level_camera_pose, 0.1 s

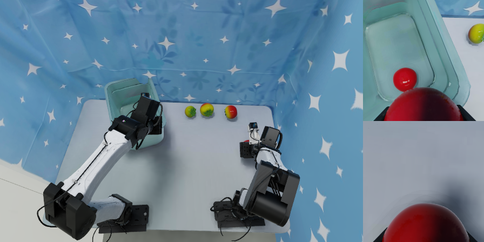R 292 886 394, -2 86 51, 100 0 4, 68. L -142 707 423, -1 81 59, 100 2 -1, 67. Camera 915, -2 85 52, 100 2 0
R573722349498586551600500504068 L465677356499581559600502499067

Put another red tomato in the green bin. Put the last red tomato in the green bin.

R573722348499586550600499504062 L460676366496577563600501505061
